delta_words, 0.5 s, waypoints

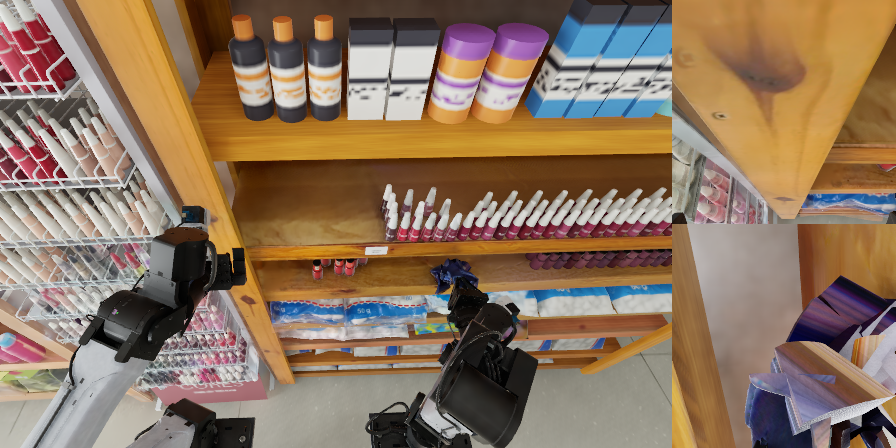R 308 729 412, 9 21 97, -8 98 -20, 15. L -233 542 365, -4 57 82, 100 1 5, 95. Camera 836, 0 78 63, 100 0 0

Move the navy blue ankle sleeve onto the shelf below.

R right 11 up 9 away 84 tipaway 6 cw 2 tipright 4 close 15 L right 0
